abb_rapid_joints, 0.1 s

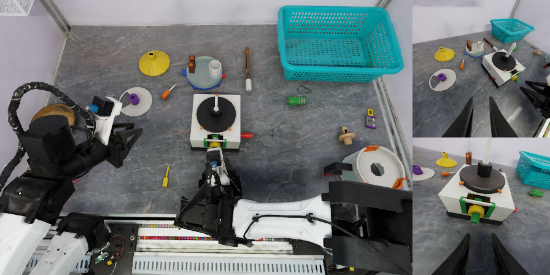R joints 83 103 48 -21 62 64, 189 -18 58, 89 0 -45, 8 -98 15, 36. L joints -8 37 29 -24 26 7, 239 193 175, 68 -54 -50, -56 -82 12, 26. Camera 5 -2 693, 38 3 -92, 1 -100 -3
T_ROB_R: MoveAbsJ [82.7,103.1,48.3,-21.0,62.2,63.6], vmax, fine, tool0;
T_ROB_R: g_MoveTo 35.6;
T_ROB_L: MoveAbsJ [-7.7,37.1,28.8,-24.3,25.7,6.9], vmax, fine, tool0;
T_ROB_L: g_MoveTo 26.0;

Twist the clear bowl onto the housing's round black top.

T_ROB_R: MoveAbsJ [81.8,93.4,45.4,-24.7,56.3,53.0], vmax, fine, tool0;
T_ROB_R: g_MoveTo 35.5;
T_ROB_L: MoveAbsJ [-10.0,35.3,36.5,-34.6,13.7,7.3], vmax, fine, tool0;
T_ROB_L: g_MoveTo 25.6;
